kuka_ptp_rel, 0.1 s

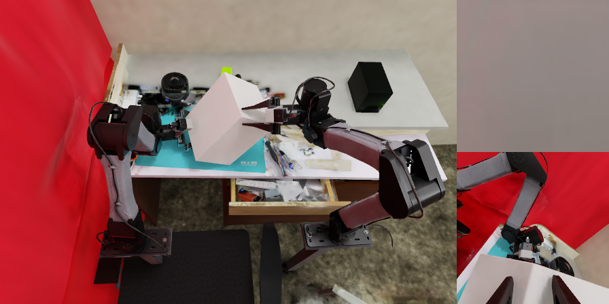R joints 21 82 46 28 -67 -47, 272 -30 259, 2 100 -4, 78 2 63, 38. L joints -6 124 46 57 72 42, 375 112 57, 18 -98 -12, -92 -12 -37, 92. Camera -191 45 861, 50 -3 -86, -4 -100 1

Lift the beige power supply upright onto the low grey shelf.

R: PTP_REL {A1 -0.06, A2 -0.19, A3 0.25, A4 -0.55, A5 -0.06, A6 -0.43}
R: GRIP(37.2)
L: PTP_REL {A1 0.32, A2 -0.07, A3 0.07, A4 -0.86, A5 0.00, A6 0.44}
L: GRIP(91.4)
